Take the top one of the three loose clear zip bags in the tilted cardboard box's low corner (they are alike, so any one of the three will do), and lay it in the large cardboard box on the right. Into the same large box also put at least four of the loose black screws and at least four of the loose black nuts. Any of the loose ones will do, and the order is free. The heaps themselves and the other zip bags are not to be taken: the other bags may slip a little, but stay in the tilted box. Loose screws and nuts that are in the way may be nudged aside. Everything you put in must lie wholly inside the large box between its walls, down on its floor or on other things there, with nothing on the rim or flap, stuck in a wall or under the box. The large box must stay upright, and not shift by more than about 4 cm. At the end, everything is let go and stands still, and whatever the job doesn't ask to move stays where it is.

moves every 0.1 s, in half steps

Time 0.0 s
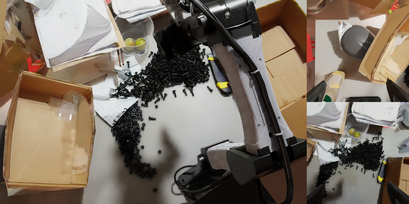C570 R514657348474588540583499556092 L401660270478590537584498554092

R502530497498502499460
R505560493497506498460
R508582489494508498460
R507554490497506498464
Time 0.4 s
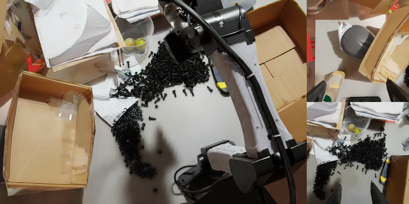C570 R514667346475589538584500555032 L401660270478590537584498554092

R507552490494510498476
R507560493491512496493
R508580489486516493500
R505556493489512495500
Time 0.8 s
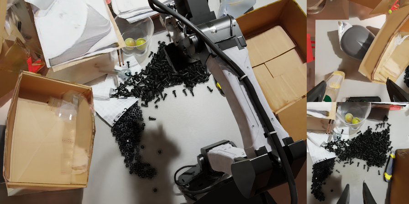C570 R516678345479592533587501550017 L401660270478590537584498554092

R507556493492514494500
R506564495492516494500
R508584489486516493500
R507556493489514495500
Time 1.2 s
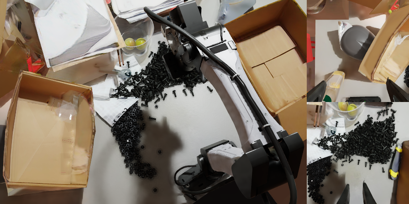C570 R516688343484595528590502544017 L401660270478590537584498554092

R506558495489514495500
R505570496490514493500
R507590490484516491500
R507564493487512494500
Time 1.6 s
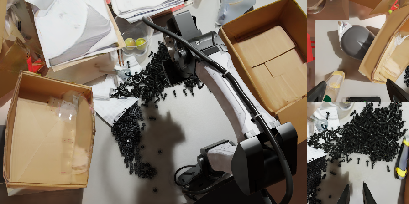C570 R517699342488597523592502538017 L401660270478590537584498554092

R507562493487514494500
R506570495489514492500
R508584491484516491500
R507566490489512492500
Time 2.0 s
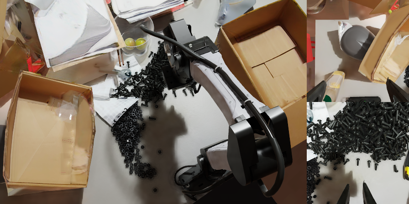C570 R518710341492598517595502532017 L401660270478590537584498554092

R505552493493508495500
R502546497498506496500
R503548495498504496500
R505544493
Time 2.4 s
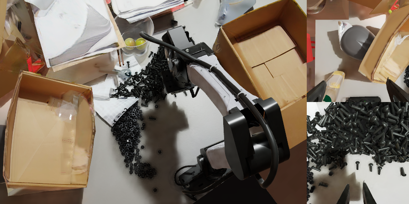C570 R518717341493598516596502529017 L401660270478590537584498554092

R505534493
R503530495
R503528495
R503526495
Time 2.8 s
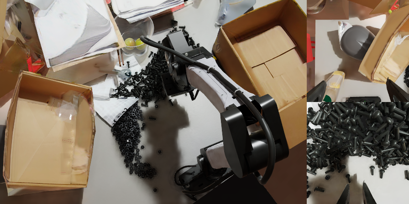C570 R518721341493598516596502529017 L401660270478590537584498554092

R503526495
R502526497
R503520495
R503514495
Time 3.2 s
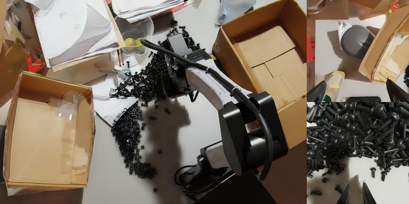C570 R519723341493599516596502529017 L401660270478590537584498554092

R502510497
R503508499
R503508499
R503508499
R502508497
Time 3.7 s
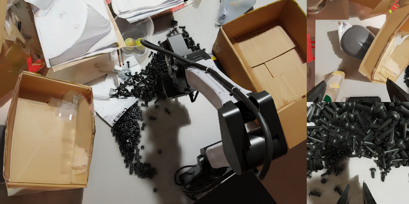C570 R519724341494599516596501529017 L401660270478590537584498554092

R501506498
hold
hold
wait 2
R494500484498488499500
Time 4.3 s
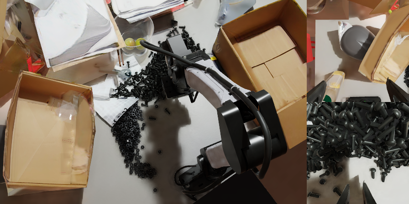C570 R519725340495599515596501529017 L401660270478590537584498554092

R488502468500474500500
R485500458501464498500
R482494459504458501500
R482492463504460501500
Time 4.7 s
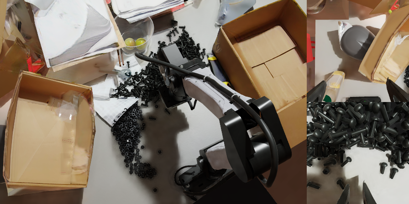C570 R517726334494599514590499544017 L401660270478590537584498554092

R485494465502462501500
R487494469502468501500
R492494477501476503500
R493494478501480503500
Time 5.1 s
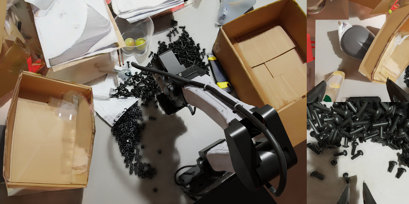C570 R515726330492599515583498555017 L401660270478590537584498554092

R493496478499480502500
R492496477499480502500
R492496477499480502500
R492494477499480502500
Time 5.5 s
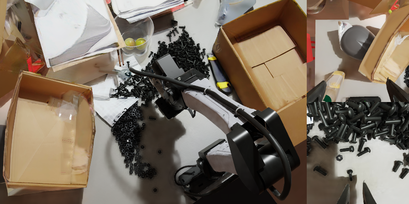C570 R514726328492599515579497562017 L401660270478590537584498554092

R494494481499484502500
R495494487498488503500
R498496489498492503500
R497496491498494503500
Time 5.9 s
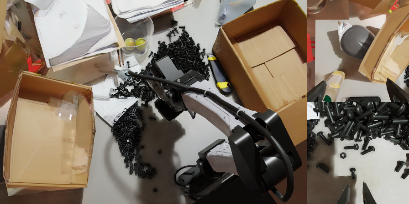C570 R514726327492599514576497565017 L401660270478590537584498554092

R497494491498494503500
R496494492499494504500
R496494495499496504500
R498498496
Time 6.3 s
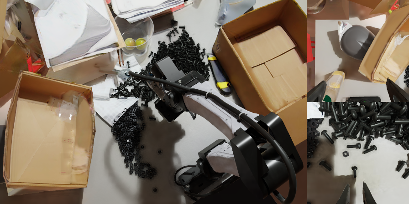C570 R514725326490598514575498566017 L401660270478590537584498554092

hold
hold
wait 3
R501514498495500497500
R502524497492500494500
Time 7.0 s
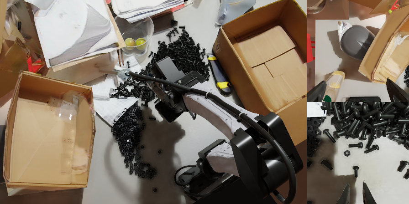C570 R514726325490599512574499567017 L401660270478590537584498554092

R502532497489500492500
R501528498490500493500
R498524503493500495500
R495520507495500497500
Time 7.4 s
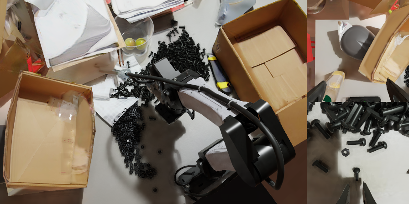C570 R514730324494600506574500567017 L401660270478590537584498554092

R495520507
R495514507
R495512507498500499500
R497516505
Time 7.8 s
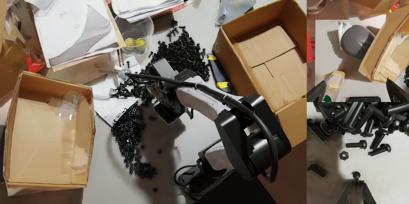C570 R514732324495600504574501567017 L401660270478590537584498554092

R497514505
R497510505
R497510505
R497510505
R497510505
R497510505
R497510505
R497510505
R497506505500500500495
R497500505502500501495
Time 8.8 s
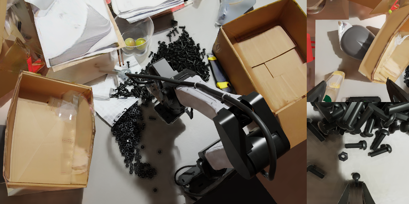C570 R514733324496600504574500567014 L401660270478590537584498554092

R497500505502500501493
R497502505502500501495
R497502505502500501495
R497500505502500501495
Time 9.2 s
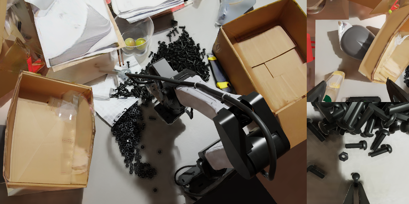C570 R514733324496600504574500567005 L401660270478590537584498554092

R497500505502500501495
R497502505
R497500505
R498500503500500500506
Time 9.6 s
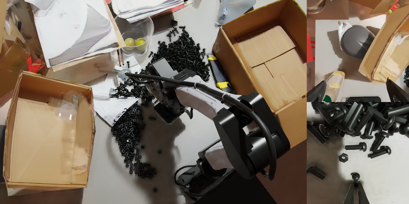C570 R514733325495600505574500567005 L401660270478590537584498554092

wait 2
R495492507503500502500
R493484510508500506500
R509440518508502506500
R529398525507502505500
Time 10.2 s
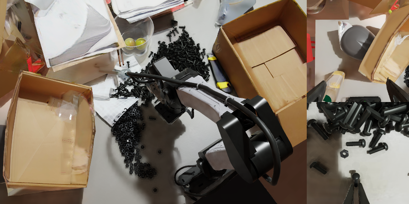C570 R516729324495600504575501567005 L401660270478590537584498554092

R552378544507508505500
R565378560511510505500
R584392561509512504500
R594402558508510503500
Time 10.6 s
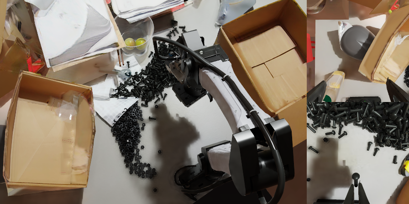C570 R528710332495600506582501558005 L401660270478590537584498554092

R586420552509506501500
R576436545507500500500
R570450536503500499500
R551462528
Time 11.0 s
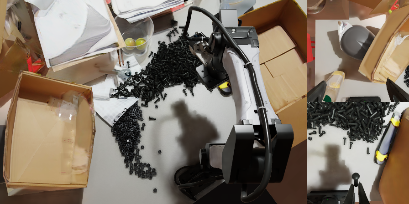C570 R542701339495600508585500553005 L401660270478590537584498554092

R553466529503500499500
R560464529503504499500
R574462534503508499500
R557468527
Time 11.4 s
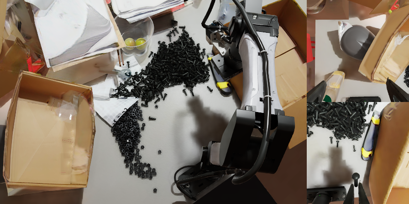C570 R552696343496600509587499549005 L401660270478590537584498554092

R558476528503504499500
R564478530503504499500
R578478535503508499500
R561480525
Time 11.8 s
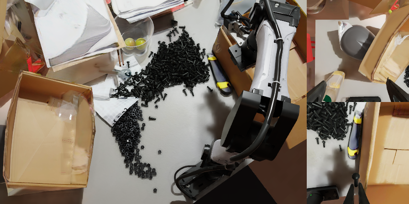C570 R563694349497599510589498545005 L401660270478590537584498554092

R561490525501504498500
R565498528500506500500
R578504532498510499500
R560504522498508499500
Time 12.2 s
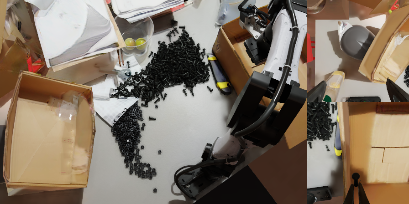C570 R573695353497600508591499541005 L401660270478590537584498554092

R556516522498506499500
R561528525498508499500
R572540530498510499500
R556532522498508499500
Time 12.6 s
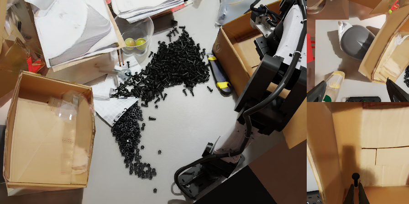C570 R581702357497600506593501537005 L401660270478590537584498554092

R545538516498506499500
R542548517501506498500
R541564514499508497500
R530560502494506501500
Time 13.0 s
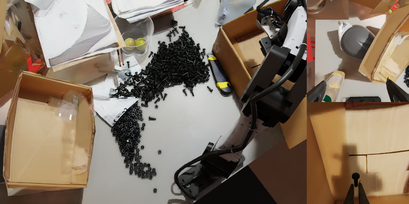C570 R588710361498600508594499535005 L401660270478590537584498554092

R517558490493504503500
R514552490
R511548488
R508544489494502501500
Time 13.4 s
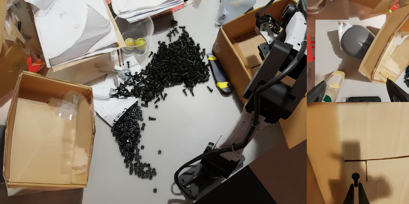C570 R589717361498600508594499535005 L401660270478590537584498554092

R508538489494502501500
R508532491
R510528490
R510526490
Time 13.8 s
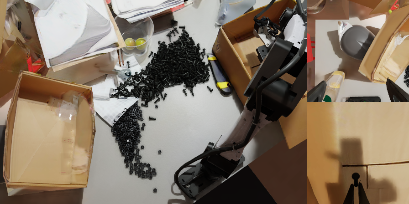C570 R589722362498600507594500535005 L401660270478590537584498554092

R508526489
R508526489
R508522489
R508518489
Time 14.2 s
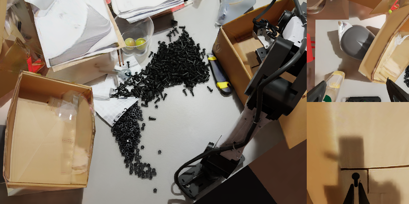C570 R589724362498600507594500535005 L401660270478590537584498554092

R508512489
R508510489
R508510489
R508510489
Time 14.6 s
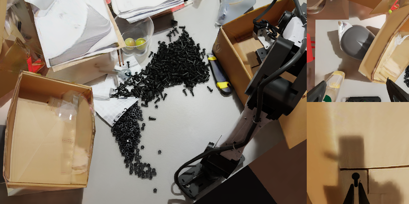C570 R590725361497600507594500534005 L401660270478590537584498554092

R507508490
R505504493
R502502497
hold
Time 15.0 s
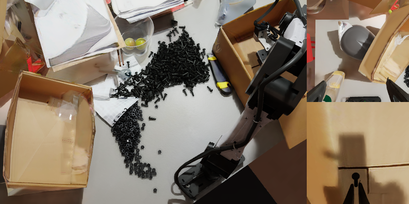C570 R590725360497600506594501534005 L401660270478590537584498554092

hold
hold
R500500500500500500514
R500500500500500500512
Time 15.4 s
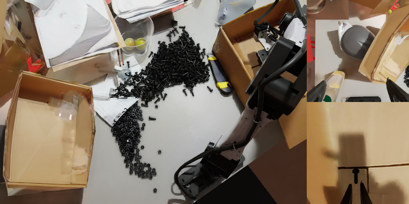C570 R590725360498600505594500534014 L401660270478590537584498554092

R500500500500500500506
hold
hold
hold
R496452499
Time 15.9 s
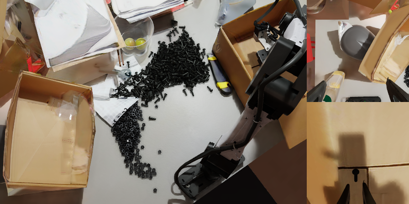C570 R590725360497600505594501534017 L401660270478590537584498554092

R491404499500498500500
R479364502507484497500
R473338515518470491500
R444344507523458492500
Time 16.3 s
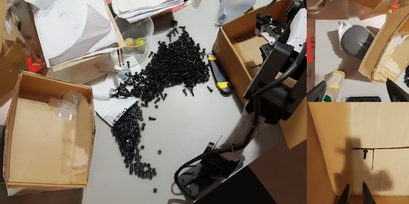C570 R587709356495600501592504540017 L401660270478590537584498554092

R416360502523452492500
R404400491521454495500
R406428491519460496500
R407452479512466501500
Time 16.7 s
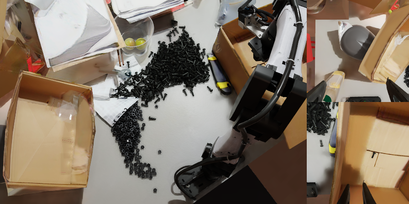C570 R574695355498600509580496559017 L401660270478590537584498554092

R426470480506476502500
R424480476505476503500
R417486472505476503500
R406486467505472506500
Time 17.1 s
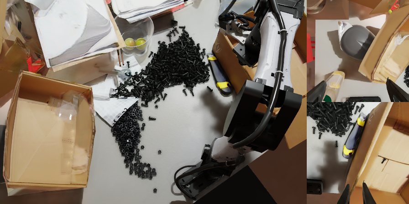C570 R562694351497600508572497569017 L401660270478590537584498554092

R425484475505478506500
R426492473504478505500
R420500468502476504500
R410504462503474507500
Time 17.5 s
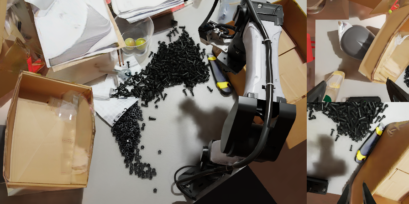C570 R551695346495600506561498579017 L401660270478590537584498554092

R432498472505482506500
R434502476505484506500
R426510473504480505500
R416516463504476505500
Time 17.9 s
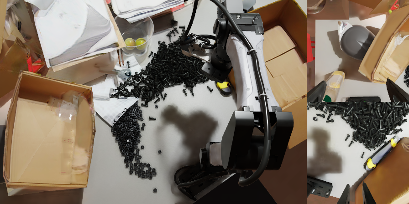C570 R540699341493600505550499587017 L401660270478590537584498554092

R435508472504484505500
R437510471505486506500
R433516470505484506500
R423524461503480507500
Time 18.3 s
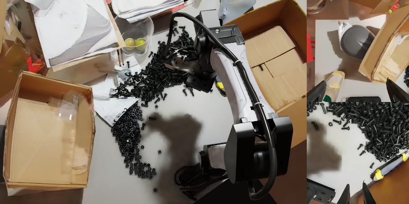C570 R530703336492600505539498592017 L401660270478590537584498554092

R440514471503486507500
R441518469503486507500
R436524465504484505500
R428532457504478505500
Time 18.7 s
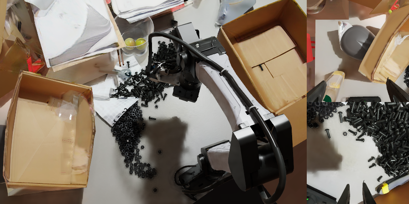C570 R521709331491599505527498596017 L401660270478590537584498554092

R447520468502486504500
R451524469502492504500
R446532470504496505500
R444540461501496503500
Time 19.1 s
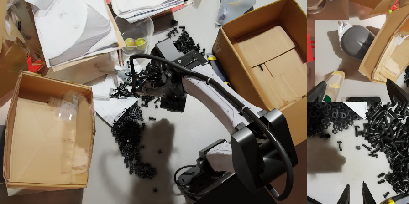C570 R512715327489599505518497598017 L401660270478590537584498554092

R458528469
R468530476
R474530482
R477532481
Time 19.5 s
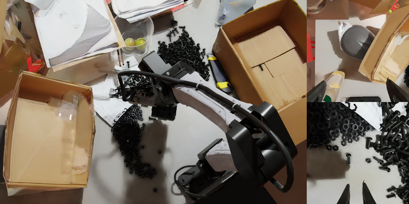C570 R506721323488599504517498598017 L401660270478590537584498554092

R480526484
R483520486
R486514488
R488512489
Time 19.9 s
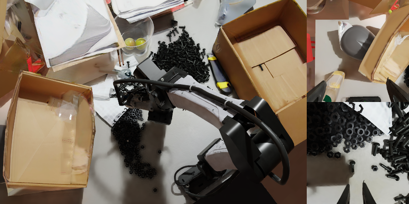C570 R504725322489599504518498598017 L401660270478590537584498554092

R488510489
R487510491
R487512491
R489508492
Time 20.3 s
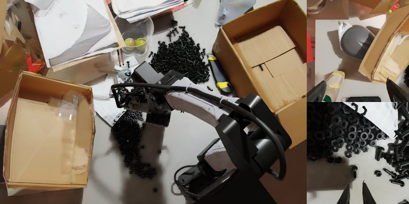C570 R503728321489599504519498598017 L401660270478590537584498554092

R493502493
R493498495
R493496495
R493496495
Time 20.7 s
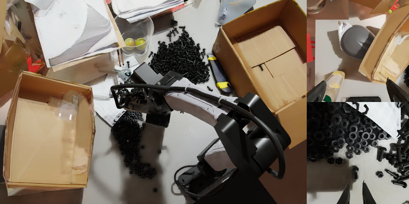C570 R503728320489599504519498598017 L401660270478590537584498554092

R493496495
R495496497
R496496499
R497496501
